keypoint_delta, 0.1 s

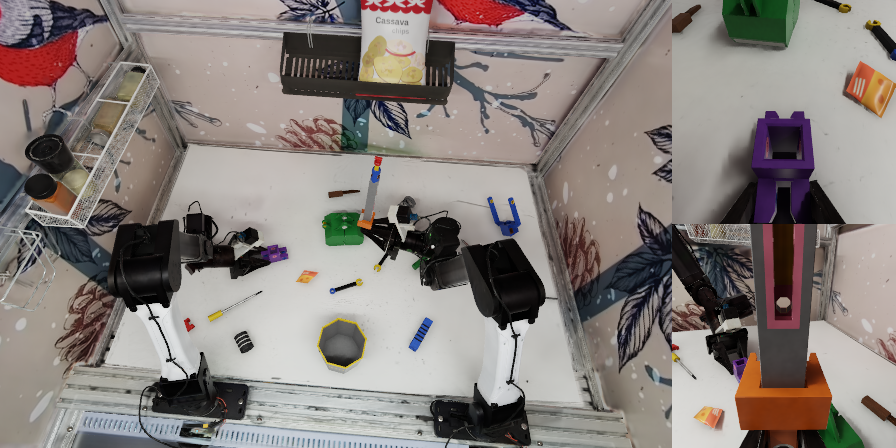R 87 797 485, -95 -2 31, 31 0 95, 16. L -182 922 464, 83 50 23, 26 0 -96, 30. Camera 935, 1 85 53, 100 -1 0

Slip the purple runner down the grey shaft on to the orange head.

R487512512506499521497499490 L500500500492500529508500471
